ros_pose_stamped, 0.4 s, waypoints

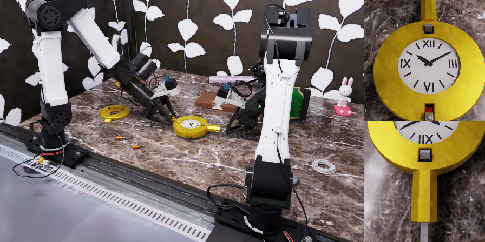R 317 -104 29, -17 62 -77, 97 23 -3, 19. L 274 83 36, 19 -74 -64, -97 -24 -1, 35. Camera -500 -400 527, 76 44 -48, 49 -87 -1
right_pose: {position: {x: 0.3173, y: -0.1037, z: 0.0289}, orientation: {x: -0.586, y: -0.735, z: -0.199, w: 0.278}}
right_gripper: {position: 0.0186}
left_pose: {position: {x: 0.2737, y: 0.0825, z: 0.0361}, orientation: {x: 0.711, y: -0.561, z: 0.336, w: 0.258}}
left_gripper: {position: 0.0350}

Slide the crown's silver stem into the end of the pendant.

right_pose: {position: {x: 0.3151, y: -0.0892, z: 0.0323}, orientation: {x: -0.577, y: -0.742, z: -0.206, w: 0.272}}
right_gripper: {position: 0.0044}
left_pose: {position: {x: 0.2731, y: 0.0835, z: 0.0350}, orientation: {x: 0.715, y: -0.558, z: 0.333, w: 0.259}}
left_gripper: {position: 0.0197}
